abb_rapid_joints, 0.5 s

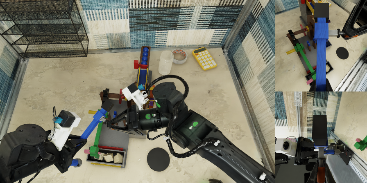R joints 39 72 61 -11 -49 67, 204 23 307, -1 97 -26, 8 -26 -96, 12. L joints -48 50 65 -58 2 -9, 170 118 276, 46 -56 -69, -67 -73 14, 14. Camera 19 -46 827, 49 -2 -87, -5 -100 -1
T_ROB_R: MoveAbsJ [39.2,72.2,60.9,-11.4,-49.0,66.9], vmax, fine, tool0;
T_ROB_R: g_MoveTo 12.3;
T_ROB_L: MoveAbsJ [-47.6,50.3,64.9,-57.7,1.7,-8.6], vmax, fine, tool0;
T_ROB_L: g_MoveTo 14.0;

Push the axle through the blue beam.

T_ROB_R: MoveAbsJ [39.8,75.3,63.1,-10.4,-48.7,67.3], vmax, fine, tool0;
T_ROB_R: g_MoveTo 0.0;
T_ROB_L: MoveAbsJ [-47.6,50.3,64.9,-57.7,1.9,-8.6], vmax, fine, tool0;
T_ROB_L: g_MoveTo 0.0;
